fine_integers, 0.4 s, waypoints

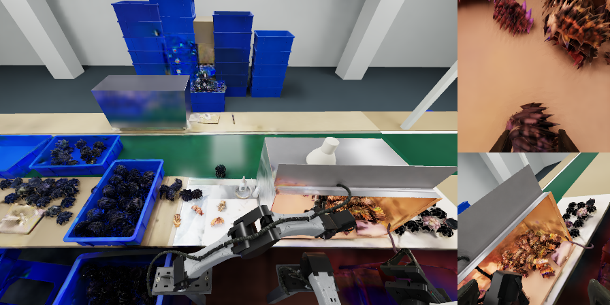R -55 -340 369, 71 -68 -17, -67 -59 -45, 93. L 209 -302 63, 60 -23 -77, -37 -93 -1, 42. Camera -129 73 805, 71 -2 -71, -2 -100 1
-5471,-34016,36938,18532,-13158,18847,9320,20922,-30168,6336,27977,-5371,10119,4186

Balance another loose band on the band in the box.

-5493,-34016,36917,18541,-13151,18821,9320,20896,-30055,5983,28051,-5457,10099,1972
